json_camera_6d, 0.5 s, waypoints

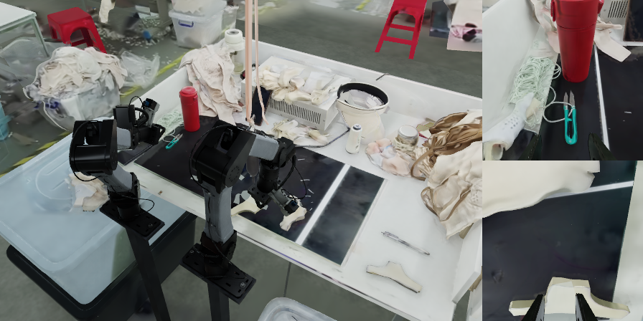R 68 134 1196, -7 67 74, -65 53 -55, 28. L -296 -114 1350, 36 -23 90, 91 31 -28, 41. Camera 944, 0 -74 -68
{"right": {"position": [0.068, 0.134, 1.196], "rotation": [0.756, 0.520, -0.398, -0.651, 0.528, -0.546], "gripper": 0.028}, "left": {"position": [-0.296, -0.114, 1.350], "rotation": [0.219, -0.922, -0.320, 0.907, 0.313, -0.282], "gripper": 0.041}}

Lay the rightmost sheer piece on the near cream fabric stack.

{"right": {"position": [0.065, 0.142, 1.200], "rotation": [0.752, 0.518, -0.408, -0.654, 0.504, -0.564], "gripper": 0.023}, "left": {"position": [-0.296, -0.114, 1.350], "rotation": [0.218, -0.922, -0.320, 0.907, 0.312, -0.283], "gripper": 0.042}}
